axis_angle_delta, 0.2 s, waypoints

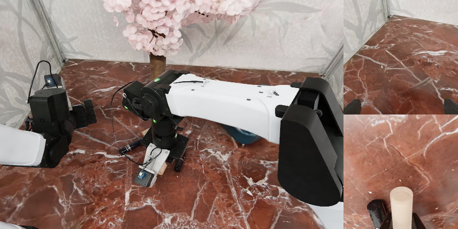R 259 73 40, -1 -1 -100, 37 93 -1, 19. L 378 365 91, 85 33 -41, 36 -93 -1, 96. Camera -29 45 541, 67 3 -74, 7 -100 2

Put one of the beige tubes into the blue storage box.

right position: 2.5 -3.6 8.4; rotation: 0.14 -0.14 -0.98 21.9; gripper: 0.0
left position: 0.0 0.0 0.0
